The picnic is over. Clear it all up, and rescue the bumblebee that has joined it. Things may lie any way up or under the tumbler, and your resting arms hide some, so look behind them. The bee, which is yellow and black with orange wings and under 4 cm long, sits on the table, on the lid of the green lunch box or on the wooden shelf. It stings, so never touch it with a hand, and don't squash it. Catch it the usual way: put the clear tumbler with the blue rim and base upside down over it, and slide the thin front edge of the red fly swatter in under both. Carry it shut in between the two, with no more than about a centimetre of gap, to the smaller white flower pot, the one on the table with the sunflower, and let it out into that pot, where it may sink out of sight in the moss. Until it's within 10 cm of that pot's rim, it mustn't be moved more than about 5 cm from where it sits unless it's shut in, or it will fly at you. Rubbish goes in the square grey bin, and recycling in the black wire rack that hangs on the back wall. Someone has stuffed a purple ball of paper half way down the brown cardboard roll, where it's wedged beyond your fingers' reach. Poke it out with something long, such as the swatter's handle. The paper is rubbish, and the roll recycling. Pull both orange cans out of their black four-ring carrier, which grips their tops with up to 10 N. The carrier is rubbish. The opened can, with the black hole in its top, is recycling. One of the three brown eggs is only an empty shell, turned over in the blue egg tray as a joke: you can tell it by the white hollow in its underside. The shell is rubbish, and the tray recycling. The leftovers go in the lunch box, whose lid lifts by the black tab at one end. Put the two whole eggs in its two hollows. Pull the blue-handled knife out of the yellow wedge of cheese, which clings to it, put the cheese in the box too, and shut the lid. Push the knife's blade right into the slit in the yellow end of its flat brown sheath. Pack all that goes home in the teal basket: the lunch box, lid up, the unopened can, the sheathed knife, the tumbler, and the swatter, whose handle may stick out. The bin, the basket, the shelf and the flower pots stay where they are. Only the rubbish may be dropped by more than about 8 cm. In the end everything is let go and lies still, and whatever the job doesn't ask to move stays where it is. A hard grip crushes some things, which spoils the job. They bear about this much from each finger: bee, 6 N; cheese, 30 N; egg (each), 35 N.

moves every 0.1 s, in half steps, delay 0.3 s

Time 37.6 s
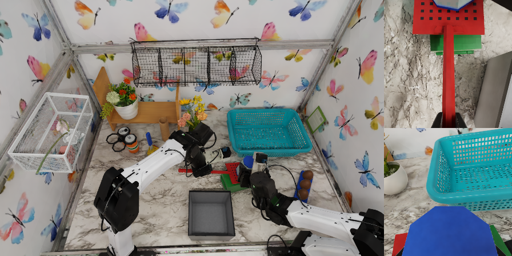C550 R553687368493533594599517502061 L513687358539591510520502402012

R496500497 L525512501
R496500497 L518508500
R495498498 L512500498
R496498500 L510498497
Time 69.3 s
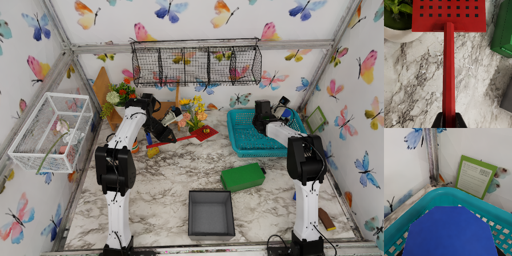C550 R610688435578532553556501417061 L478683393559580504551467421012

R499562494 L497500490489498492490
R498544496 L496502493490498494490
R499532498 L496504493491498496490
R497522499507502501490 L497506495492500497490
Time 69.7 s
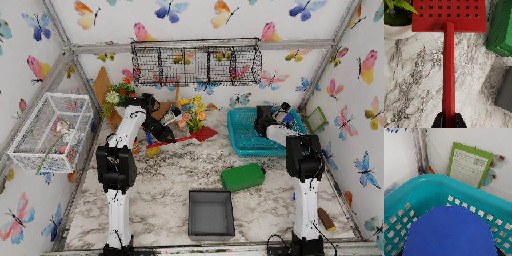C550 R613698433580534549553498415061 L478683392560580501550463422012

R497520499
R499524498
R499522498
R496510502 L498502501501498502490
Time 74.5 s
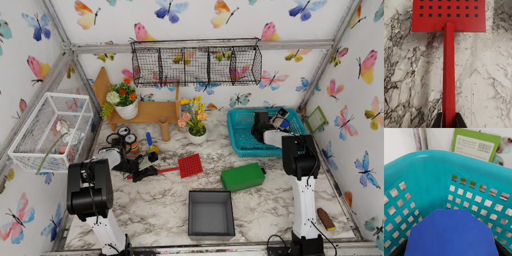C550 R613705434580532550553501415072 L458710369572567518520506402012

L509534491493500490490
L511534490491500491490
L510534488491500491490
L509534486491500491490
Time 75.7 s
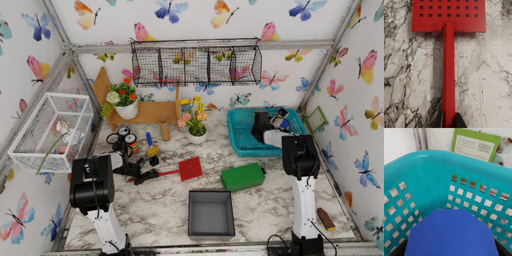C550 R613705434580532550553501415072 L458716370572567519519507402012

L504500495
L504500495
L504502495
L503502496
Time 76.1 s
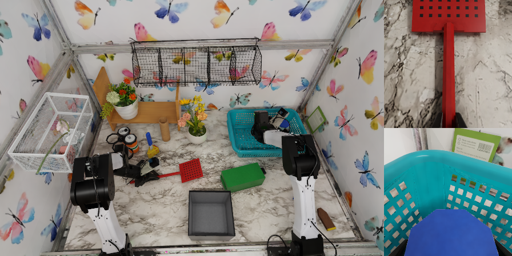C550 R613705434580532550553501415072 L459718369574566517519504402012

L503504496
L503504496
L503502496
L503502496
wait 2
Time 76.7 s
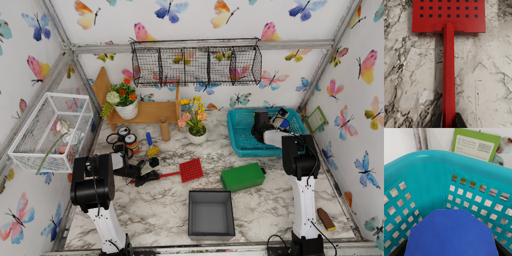C550 R613705434580532550553501415072 L459718369574565517519503402012

hold
L499500498498498501540
L499500498498498501540
L497500499499498503540
L497498504504500503540
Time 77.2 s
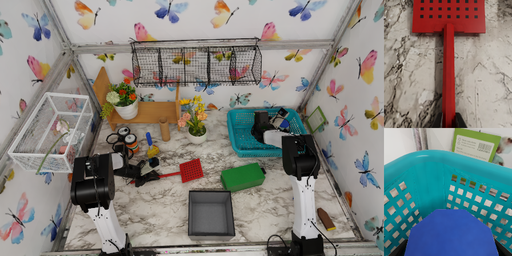C550 R613705434580532550553501415072 L459718368575564517519503402016

L496496505504500503536
L496496505504500503517
L496496505
L498498505
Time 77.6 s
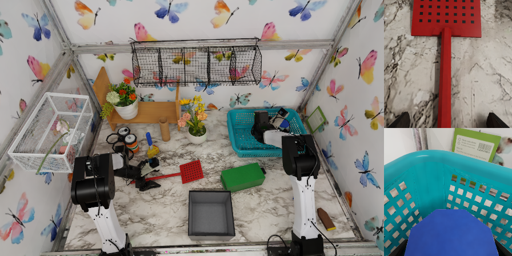C550 R613705434580532550553501415072 L459719367575564515520500402082

L498498505
L498498505
L479456504506500508500
L463414503508500512500
L495406503510498515500
L531420500511496517500
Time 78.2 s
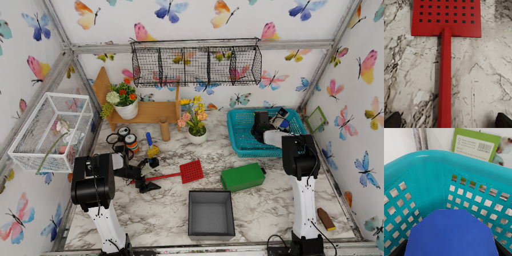C550 R613705434580532550553501415072 L459718367575564515520500402091

L567454486502494517500
L560482485496492513500
L555486497496486513500
L555482506501484515500
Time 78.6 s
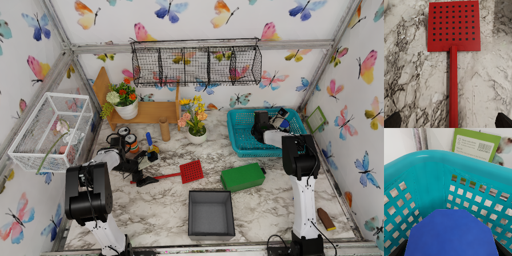C550 R613705434580532550553501415072 L460705368571567521520509402091

L567474508504484516500
L556476509507486514500
L552476514507482514500
L557478514506480515500
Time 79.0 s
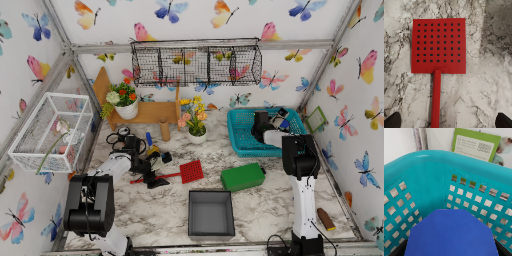C550 R613705434580532550553501415072 L472702364567572519520508402091

L568472514508480516500
L554472517509482513500
L554464526513480511500
L561458531515480512500
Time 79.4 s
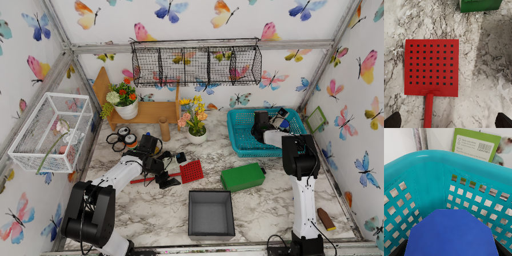C550 R613705434580532550553501415072 L484699362561577521521509403091

L577456528516482514500
L563462526514484511500
L558476526511480512500
L560490521507478514500
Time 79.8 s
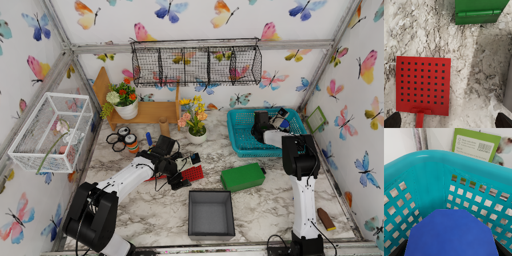C550 R613705434580532550553501415072 L494696361554581524524512404091

L574490518506480517500
L563488517507482514500
L560488521507480514500
L561494518508480516500
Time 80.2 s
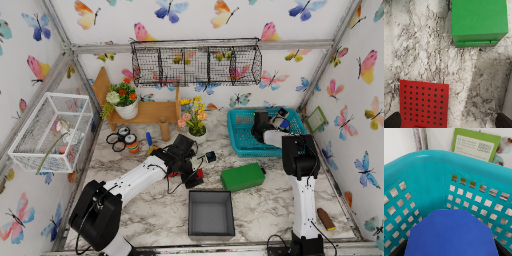C550 R613705434580532550553501415072 L508692361548583528526518405091

L575494515509480518500
L562496511508484516500
L561496514510482515500
L561498514510482515500
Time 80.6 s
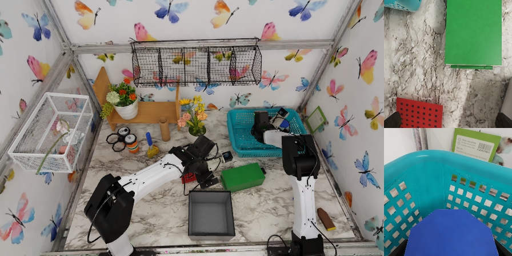C550 R613705434580532550553501415072 L518691361542585532528521406091

L574498516511482517500
L559502510510484515500
L550502510507484514500
L538502512507484514500
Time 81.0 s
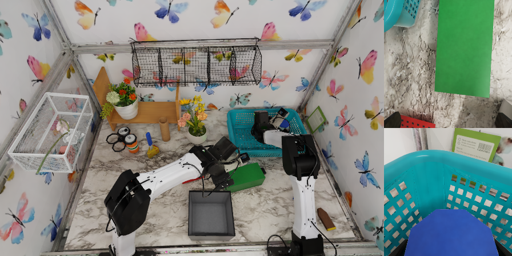C550 R613705434580532550553501415072 L533690359534587535529525408091

L541500515509486513500
L535504511509488513500
L529508508508490512500
L522506509507490510500
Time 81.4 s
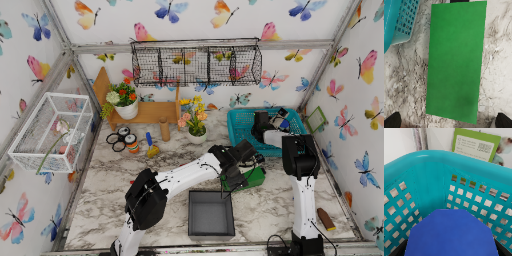C550 R613705434580532550553501415072 L541690359529588537531528409091

L517506511508490507500
L518504513508490507500
L515504512507492505500
L508510516506494503500
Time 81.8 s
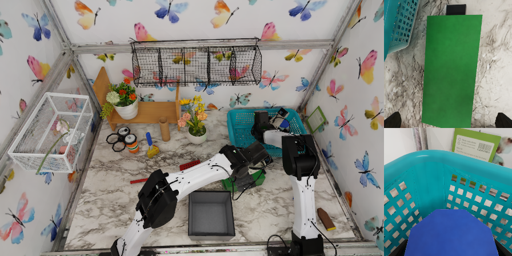C550 R613705434580532550553501415072 L546690358524589538532530410091

L500516518505496504500
L497516520504496503500
L499516516504496503500
L499516516504496503500
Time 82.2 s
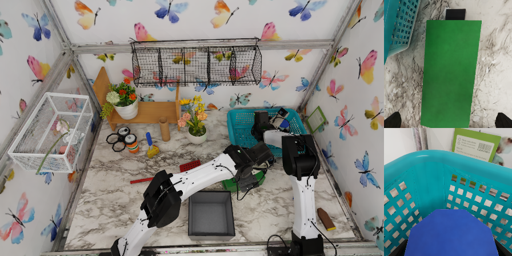C550 R613705434580532550553501415072 L548690358523589539532531410091

L501516515504496503500
L501516515504496503500
L501516515504496503500
L499516516504496503500
L501514515504496503500
L501506515505498502500
L502500512
L503492510
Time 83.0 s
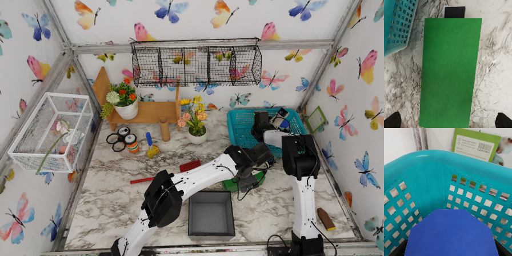C550 R613705434580532550553501415072 L548691358522590538532531410091

L503492505
L501494502
L502494499
L500496500
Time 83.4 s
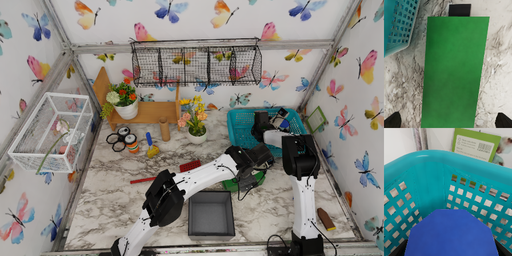C550 R613705434580532550553501415072 L547693360520589540532532411091

L499496498
L499496498
L499496498
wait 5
L513522507499498498500
L524546517500496496500
L526550516500496496500
L524560517496498497500
L521560514493502499500
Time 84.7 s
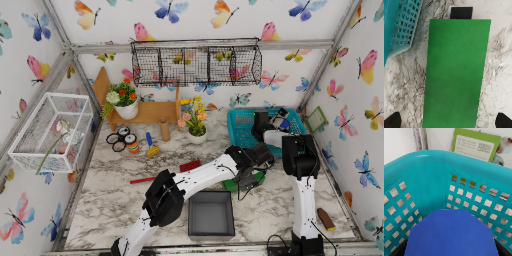C550 R613705434580532550553501415072 L548692361521589541533533412091

L514552518486506498500
L508546520477508499500
L510542520470512495500
L511540512465516493500
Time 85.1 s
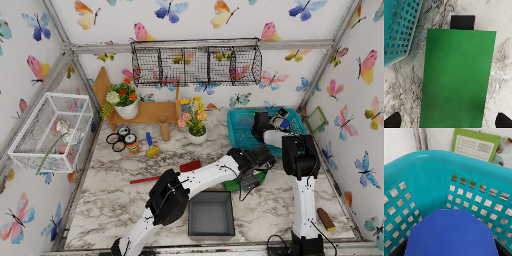C550 R613705434580532550553501415072 L551698363523588541534532412091

L507540496470514498500
L507546483470514499500
L507548474474512502500
L508552471474512502500
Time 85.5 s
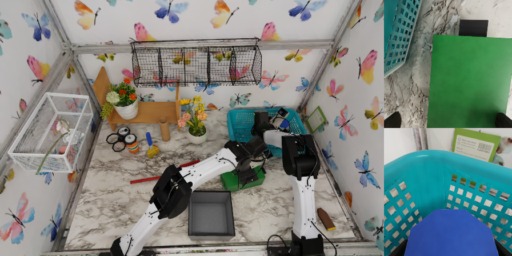C550 R613705434580532550553501415072 L552701370528591530532521408091

L506556472472510503500
L504560473473510505500
L502564474471508506500
L500562473477508507500
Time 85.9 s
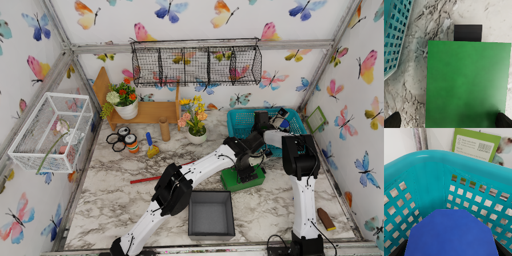C550 R613705434580532550553501415072 L553702369532592523529514405091

L495560473480506508500
L493560474483506511500
L493558474483504511500
L492558475483504511500
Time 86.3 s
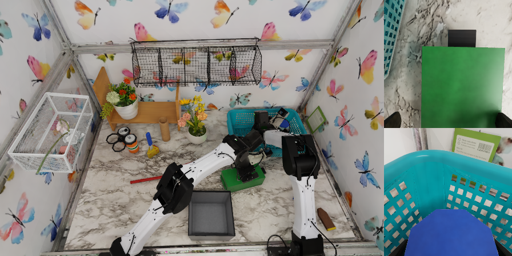C550 R613705434580532550553501415072 L555702369535592518528508404091

L492558475484504513500
L491556478486504512500
L488554481489502513500
L487552484491502514500
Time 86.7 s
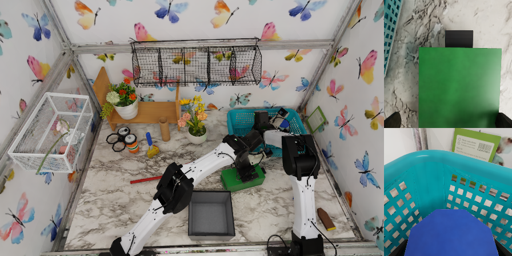C550 R613705434580532550553501415072 L555703368536592516527506404091

L485552485492502515500
L486552487494502514500
L486550487494502514500
L486550489495500516500
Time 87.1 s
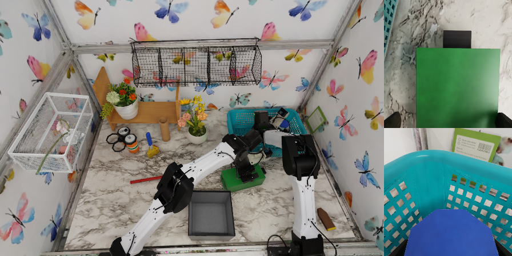C550 R613705434580532550553501415072 L555703368537592513527503404091

L486550489495500516500
L484550490497500515500
L484550490497500515500
L484550490497500515500
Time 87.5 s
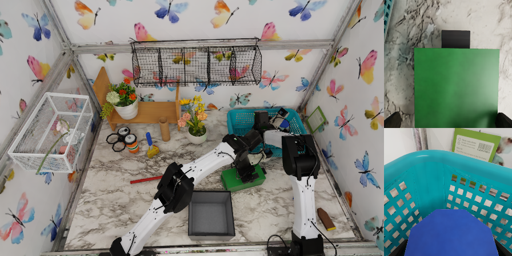C550 R613705434580532550553501415072 L556703367538592512526502403091

L483548493499500516500
L483548493499500516500
L483548493499500516500
L484548495499500516500
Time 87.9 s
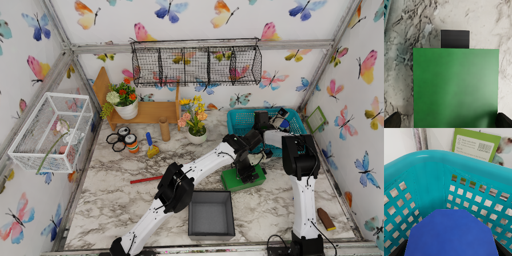C550 R613705434580532550553501415072 L556703367538592511526501403091

L482548496499500516500
L482548496499500516500
L482548496499500516500
L500500500500500500500
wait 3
L501494502
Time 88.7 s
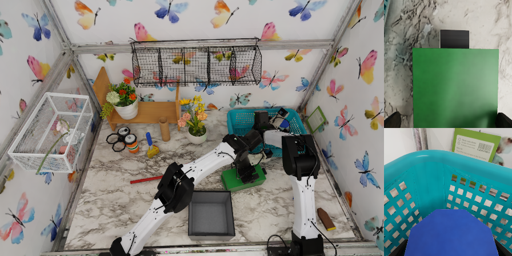C550 R613705434580532550553501415072 L556703367538592510525500403091

L505476506506500495500
L508470507508500494500
L506470508506500495500
L504478507507498496500
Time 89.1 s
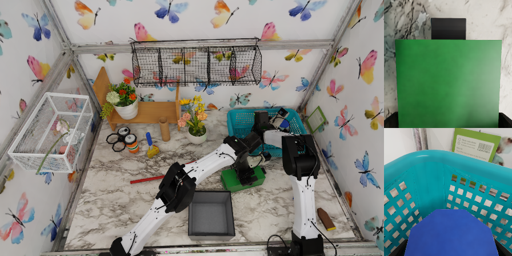C550 R613705434580532550553501415072 L555708366535593508525498403091

L503484505506500499500
L500488504505500502500
L498492501505500502500
L497498499505500504500
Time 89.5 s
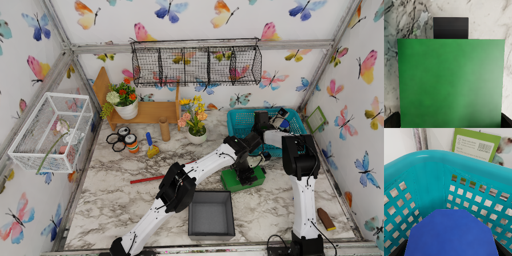C550 R613705434580532550553501415072 L554708366534594509526500403091

L494502497504500507500
L495502496
L497500495
L498500496
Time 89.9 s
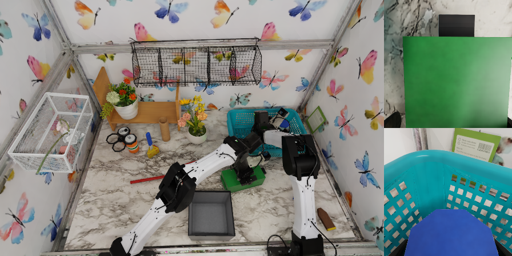C550 R613705434580532550553501415072 L554708367533594511526502403091

L498500496
L500498496
L500500496
L501498497
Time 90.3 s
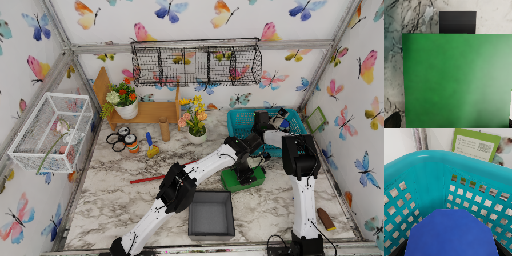C550 R613705434580532550553501415072 L553708367531594512526504404091

hold
hold
hold
hold
hold
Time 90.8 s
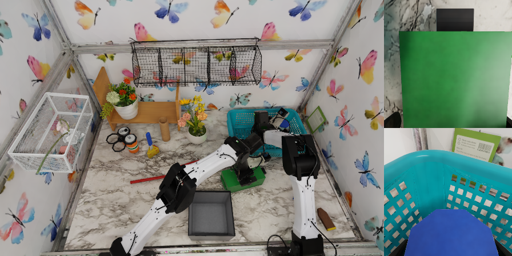C550 R613705434580532550553501415072 L553708367530595512526504403091

hold
L502504499
L500506500
L500506500
L511508494497500495500
L520510492497500490500
L526512489496500488500
L528512488496500488500
L528506492497498486500
L527506495497498486500
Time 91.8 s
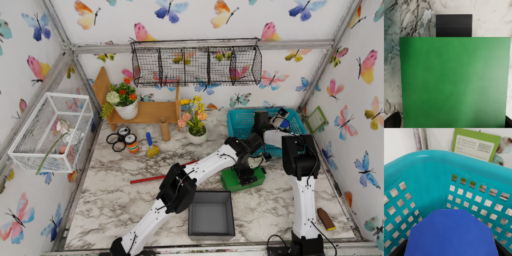C550 R613705434580532550553501415072 L554709366532594512525504403091

L519504497496496488500
L511496503500496491500
L504498507500496496500
L498500505
